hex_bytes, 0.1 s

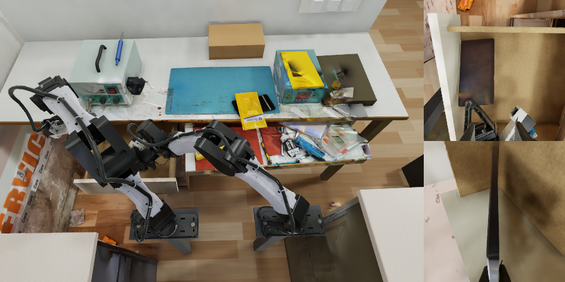R -323 857 351, -80 45 -40, 49 87 2, 7. L -405 721 401, -6 100 -1, -3 1 100, 33. Camera 871, -2 87 48, 100 2 0

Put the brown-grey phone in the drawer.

7FB82A81E800800800FFF800800800800800800A7B
